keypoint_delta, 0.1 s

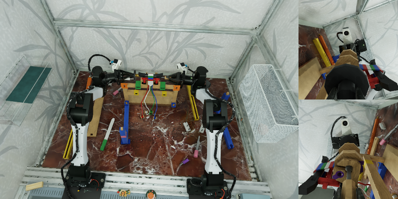R 117 772 691, -99 -2 14, 0 99 17, 17. L -105 767 708, 98 -5 18, 2 -94 -34, 22. Camera 967, 0 82 57, 100 0 0

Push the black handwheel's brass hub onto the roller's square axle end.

R500500500500517503500483497 L495501499501522505502481488
